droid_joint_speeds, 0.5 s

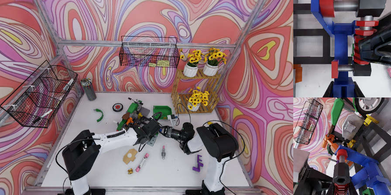R joints 16 113 31 75 -54 56, 334 -70 98, 34 94 -7, 41 -22 -89, 15. L joints -53 105 72 -30 -13 -21, 293 -20 71, 45 -22 -87, -48 -88 -3, 24. Camera -90 15 818, 70 -1 -72, 0 -100 2

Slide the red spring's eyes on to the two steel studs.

[0.00, 0.00, 0.00, 0.00, 0.00, 0.00, 1.00, 0.00, 0.00, 0.00, 0.00, 0.00, 0.00, 0.78]
